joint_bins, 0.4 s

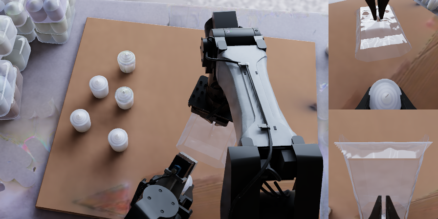R joints 8 120 98 -69 0 27, 395 -93 74, -1 0 -100, -32 -95 0, 8. L joints -40 78 15 27 -9 -7, 266 -37 46, 71 -39 -58, -48 -88 0, 36. Camera 54 -27 806, 43 5 -90, 11 -99 0

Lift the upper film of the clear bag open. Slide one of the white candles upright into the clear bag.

128 129 129 127 128 128 0 118 136 134 129 122 124 81
